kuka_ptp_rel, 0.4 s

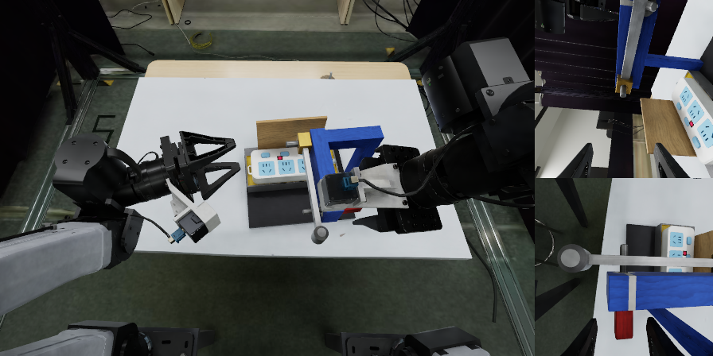R joints 10 70 68 -77 -24 -88, 207 -122 209, 10 43 -90, 98 14 17, 46. L joints -1 82 20 61 68 85, 286 68 203, 36 -93 -1, -9 -3 -100, 57. Camera 58 1 574, 46 2 -89, 2 -100 -1

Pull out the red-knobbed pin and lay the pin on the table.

R: PTP_REL {A1 0.18, A2 -0.18, A3 -0.76, A4 0.80, A5 -0.01, A6 0.34}
R: GRIP(46.0)
L: PTP_REL {A1 2.76, A2 -0.11, A3 0.32, A4 -0.35, A5 0.03, A6 0.03}
L: GRIP(58.3)
